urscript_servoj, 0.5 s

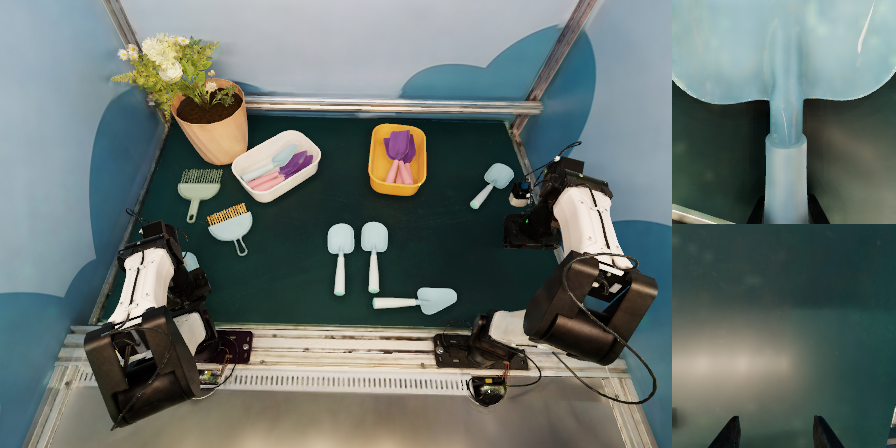R joints -21 74 57 -64 -1 -22, 219 -396 118, 14 -6 -99, -1 -100 6, 43. L joints 25 54 25 -61 1 -6, 95 349 16, -1 0 -100, 49 -87 0, 22. Camera -189 27 820, 54 -1 -84, 2 -100 2
servoj([-0.3699, 1.2879, 0.9973, -1.1100, -0.0134, -0.3790]) # right
rq_move(133) # right
servoj([0.4354, 0.9353, 0.4302, -1.0666, 0.0150, -0.1091]) # left
rq_move(194) # left

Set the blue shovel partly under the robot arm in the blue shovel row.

rq_move(130) # right
servoj([0.4386, 1.0430, 0.7884, -1.3088, 0.0130, -0.1062]) # left
rq_move(229) # left
